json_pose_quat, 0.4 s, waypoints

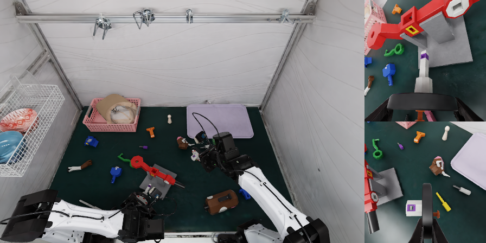R 291 -147 188, 55 44 -71, 64 -77 2, 12. L 141 104 92, 76 6 -64, -42 -72 -56, 76. Camera -125 -61 900, 65 -1 -76, -1 -100 0
{"right": {"position": [0.291, -0.147, 0.188], "rotation": [0.122, -0.868, -0.317, -0.361], "gripper": 0.012}, "left": {"position": [0.141, 0.104, 0.092], "rotation": [0.184, -0.845, 0.329, -0.380], "gripper": 0.076}}

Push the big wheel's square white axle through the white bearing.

{"right": {"position": [0.292, -0.148, 0.188], "rotation": [0.121, -0.868, -0.316, -0.364], "gripper": 0.000}, "left": {"position": [0.126, 0.035, 0.090], "rotation": [0.103, -0.767, 0.310, -0.553], "gripper": 0.034}}
